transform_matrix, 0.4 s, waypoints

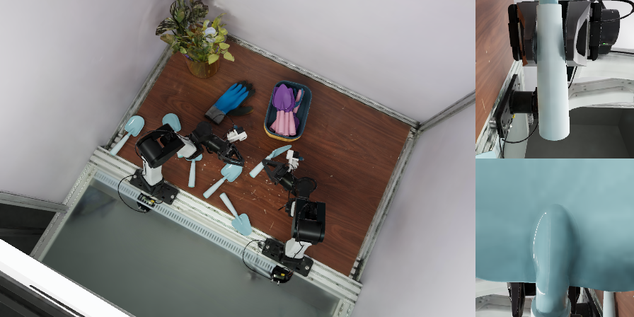R 275 -61 140, 21 98 -3, -5 -2 -100, 20. L 234 24 145, -14 -99 -1, 1 -1 100, 52. Camera -36 -100 1482, 20 10 -97, 46 -89 0
right matrix: 0.977 -0.045 0.206 0.275 -0.207 -0.022 0.978 -0.061 -0.040 -0.999 -0.031 0.140; gripper: 0.020
left matrix: 0.990 0.015 -0.139 0.234 -0.139 -0.010 -0.990 0.024 -0.016 1.000 -0.008 0.145; gripper: 0.052

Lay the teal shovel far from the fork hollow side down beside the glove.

right matrix: 0.978 -0.010 0.210 0.276 -0.210 -0.006 0.978 -0.059 -0.009 -1.000 -0.008 0.149; gripper: 0.014
left matrix: 0.990 0.012 -0.139 0.235 -0.139 -0.009 -0.990 0.024 -0.013 1.000 -0.007 0.146
